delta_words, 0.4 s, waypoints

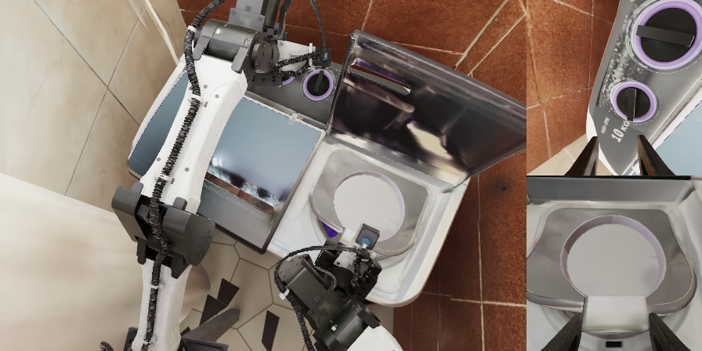R 132 649 60, 39 62 68, 88 -3 -48, 59. L -13 527 416, 22 80 55, -7 58 -81, 34. Camera 1102, -7 95 31, 100 7 0

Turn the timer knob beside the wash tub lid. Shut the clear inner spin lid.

R left 4 down 34 near 12 tipnear 2 tipleft 3 close 4 L right 1 down 6 away 4 tipaway 0 open 1
